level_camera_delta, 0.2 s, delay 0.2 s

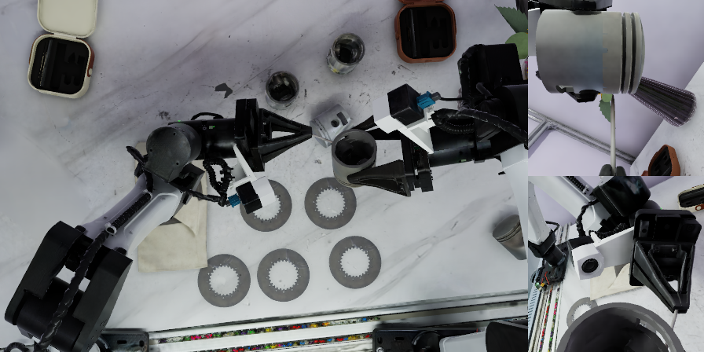R 133 607 56, -92 37 -13, 2 39 92, 57. L 68 661 93, 99 -15 5, 16 89 -43, 2. Camera 865, 2 100 5, 100 -2 0

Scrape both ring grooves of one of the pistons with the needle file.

R500500500500500500460 L500506499500500501498
